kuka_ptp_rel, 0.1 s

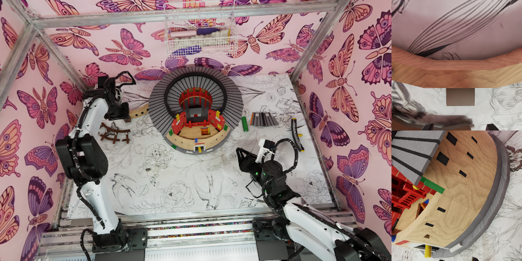R joints 22 61 8 33 -2 47, 287 -180 122, 86 38 -35, 3 -71 -70, 19. L joints 2 134 117 -58 0 1, 513 327 78, 26 2 -96, 4 -100 -1, 38. Camera 25 7 869, 44 -2 -90, -6 -100 -1

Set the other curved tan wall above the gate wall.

R: GRIP(20.2)
L: PTP_REL {A1 0.07, A2 0.56, A3 -1.03, A4 1.94, A5 0.35, A6 0.27}
L: GRIP(38.8)
